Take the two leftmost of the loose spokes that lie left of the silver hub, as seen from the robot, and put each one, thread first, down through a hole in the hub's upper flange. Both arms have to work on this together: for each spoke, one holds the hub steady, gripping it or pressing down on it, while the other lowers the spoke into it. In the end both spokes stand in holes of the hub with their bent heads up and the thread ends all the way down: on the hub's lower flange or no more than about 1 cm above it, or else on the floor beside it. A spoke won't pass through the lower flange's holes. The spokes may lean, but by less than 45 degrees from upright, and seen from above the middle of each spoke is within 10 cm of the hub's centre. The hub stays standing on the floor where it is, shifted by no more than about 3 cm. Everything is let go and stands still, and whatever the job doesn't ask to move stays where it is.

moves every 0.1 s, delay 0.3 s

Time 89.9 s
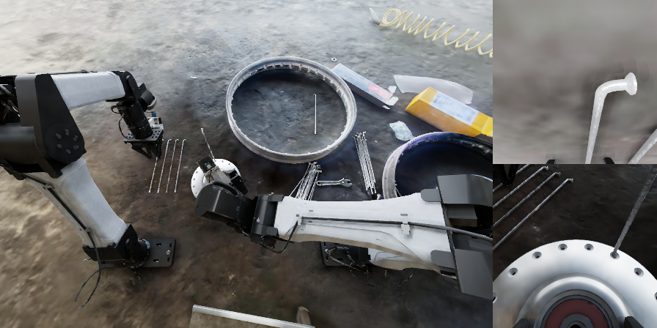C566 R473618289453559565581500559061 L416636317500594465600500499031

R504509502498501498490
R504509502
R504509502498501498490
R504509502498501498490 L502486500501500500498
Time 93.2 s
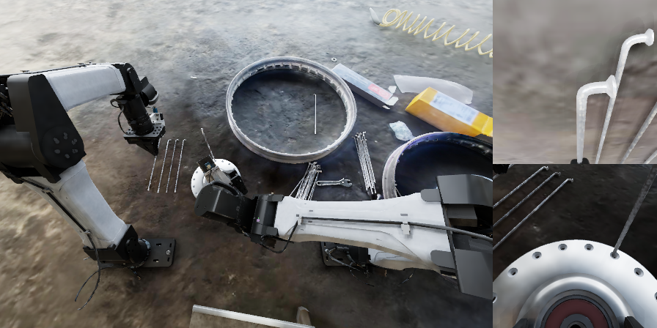C566 R473618289453559565581500559061 L419631317498594465600501497002

R504509502498501498490 L497509499
R504509502498501498490 L497509499
R504509502498501498490 L497506499
R504509502498501498490 L497503500
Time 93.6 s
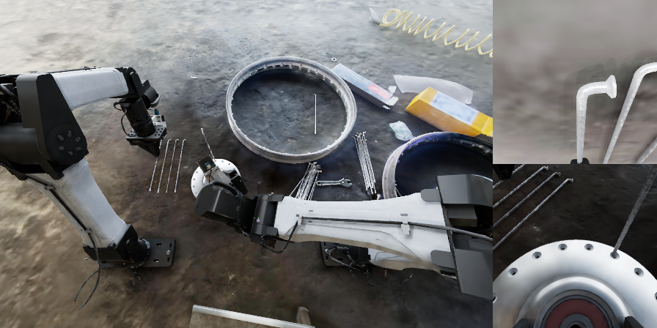C566 R473618289453559565581500559061 L419634317499594465600500497002

R504509502498501498490 L497501499
R504509502498501498490 L497500499
R504509502498501498490 L497500499
R504509502498501498490 L497500499
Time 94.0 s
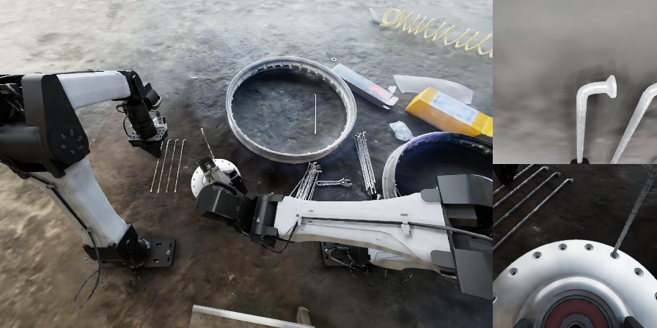C566 R473618289453559565581500559061 L419636317499594465600500497002

R504509501498501498490 L497500500
R504509502498501498490 L497500500
R504509502498501498490 L498500500
R504509502498501498490 L497500500
R504509502498501498490 L497500500
R504509502498501498490 L497500500
R504509502498501498490 L497500500
R504509502498501498490 L498500500
R504509501498501498490 L498500500
R504509502498501498490 L498500500
R504509502498501498490 L498500500
R504509502498501498490 L498500500
R504509502498501498490 L498500500500499501514
R504509502498501498490 L498500500500499501514
R504509502498501498490 L499500500500499501511
R504509502498501498490 L502500500
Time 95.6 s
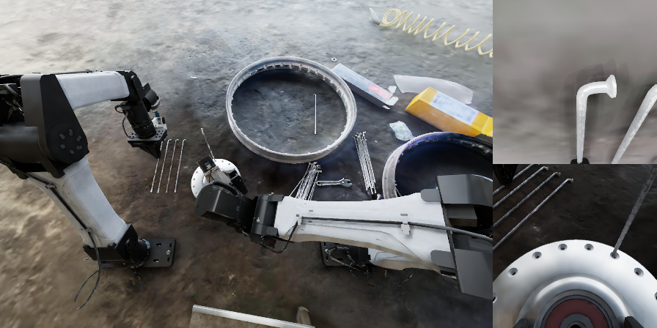C566 R473618289453559565581500559061 L418636317500594465600499498003

R504509502498501498490 L503500500
R504509502498501498490 L503500500
R504509501498501498490 L503489505505500499500
R504509502498501498490 L502478510509500499500
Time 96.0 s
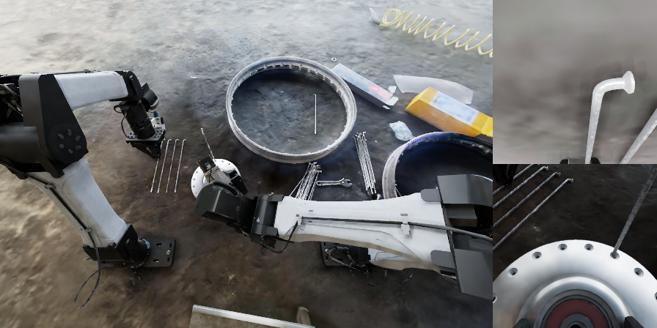C566 R473618289453559565581500559061 L417636317499594465600501498015

R504509502498501498490 L499460524518500499506
R504509501498501498490 L496443536525499498506
R504509501498501498490 L489435555532499498507
R504509502498501498490 L484434568536499497500
R504509502498501498490 L477446574535500497506
R504509502498501498490 L474456576533501497500
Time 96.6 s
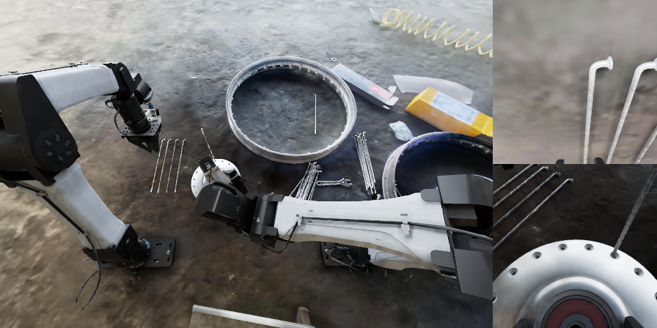C566 R473618289453559565581500559061 L416628322499597478600500499021

R504509502498501498490 L468467579531502498506
R504509501498501498490 L465478582529503500500
R504509502498501498490 L460495581526504501500
R504509502498501498490 L457503579525504502500
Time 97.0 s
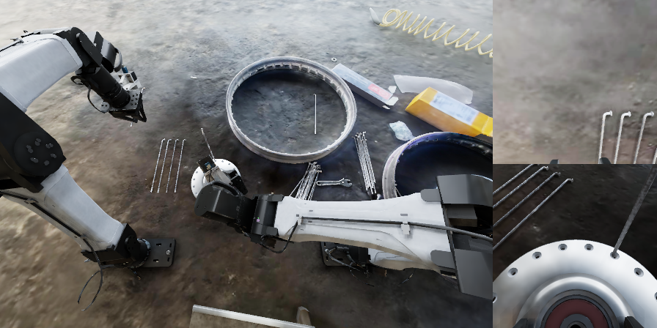C566 R473618289453559565581500559061 L408613343501599511600498503028

R504509502498501498490 L459510575525506502500
R504509501498501498490 L462514572526507502500
R504509502498501498490 L474515556522507502500
R504509502498501498490 L483513544518506502500
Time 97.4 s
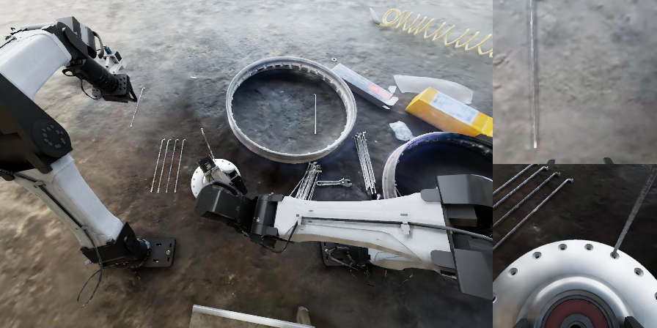C566 R473618289453559565581500559061 L394615364501595531600498503030

R504509501498501498490 L493500532514505502500
R504509502498501498490 L499494523511504501500
R504509502498501498490 L501490513507502501500
R504509502498501498490 L501490505503501502500
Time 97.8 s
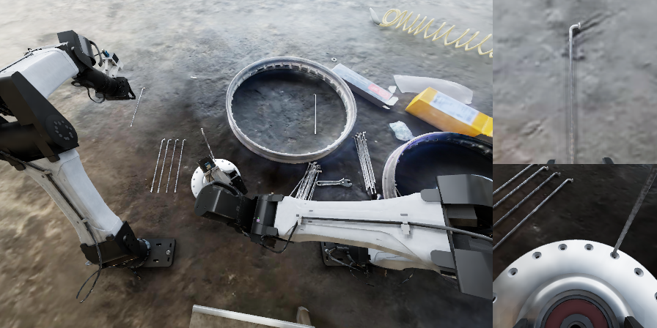C566 R473618289453559565581500559061 L385624376501590544600499500030

R504509502498501498490 L501490504
R504509502498501498490 L501489505503501501500
R504509502498501498490 L501488506503501501500
R504509501498501498490 L501488507504501501500
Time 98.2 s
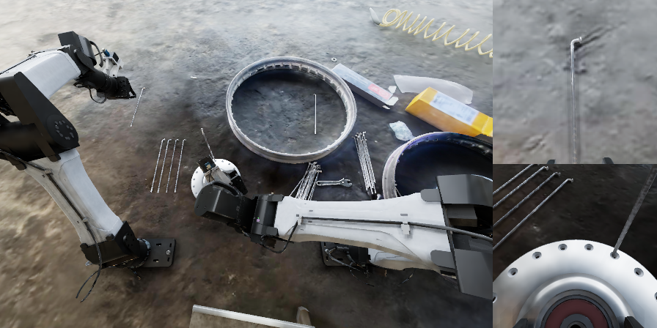C566 R473618289453559565581500559061 L385624377501589546600499499030

R504509502498501498490 L501488507504501501500
R504509502498501498490 L501487507504501501500
R504509502498501498490 L501487507504501501500
R504509502498501498490 L501487507504501502500
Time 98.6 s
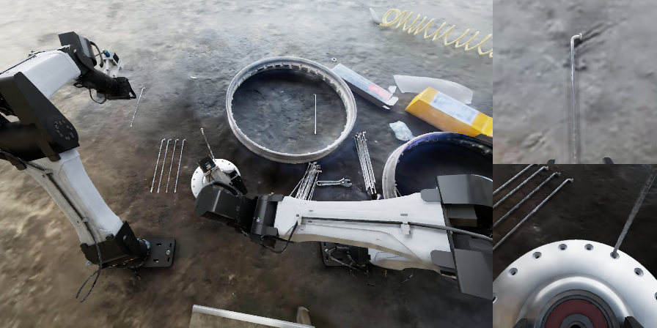C566 R473618289453559565581500559061 L385624377501589546600499499030

R504509501498501498490 L501488507504501501500
R504509501498501498490 L501487507504501501500
R504509502498501498490 L501488507504501501500
R504509502498501498490 L501487507504501501500
R504509502498501498490 L501487507504501501500
R504509502498501498490 L500499511504500501500
R504509501498501498490 L500509513504500501500
R504509501498501498490 L499516515504499502500
R504509502498501498490 L499517514504500501500
R504509502498501498490 L499517513503499501500
R504509502498501498490 L499512514504499501500
R504509501498501498490 L500508515505500501500
R504509502498501498490 L500507513505500501500
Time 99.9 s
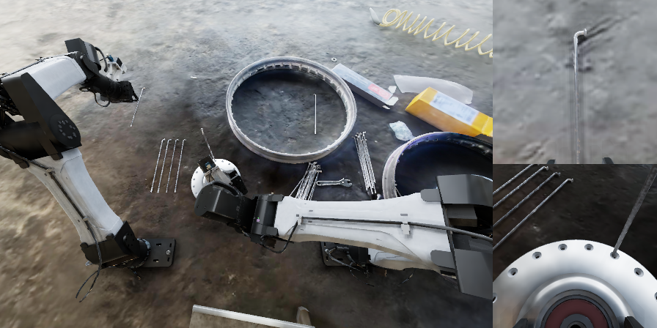C566 R473618289453559565581500559061 L384630378501589545600499500030

R504509502498501498490 L501504512504500501500
R504509502498501497490 L501504511504500501500
R504509501499501498490 L500504511504500501500
R504509502498501498490 L500505510504500501500
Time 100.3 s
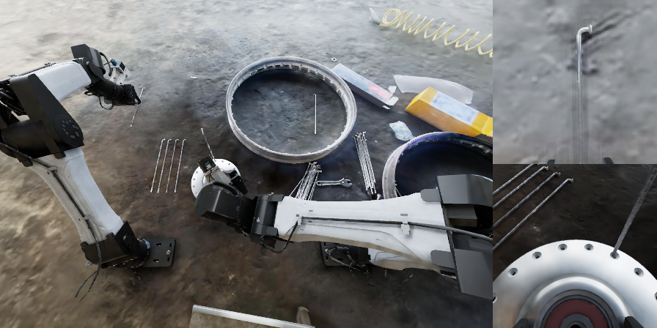C566 R473618289453559565581500559061 L384634378500589546600500500030

R504509502498501498490 L501507510504500501500
R504509501498501498490 L501505510504500501500
R504509501498501498490 L501505508
R504509501498501498490 L502505506
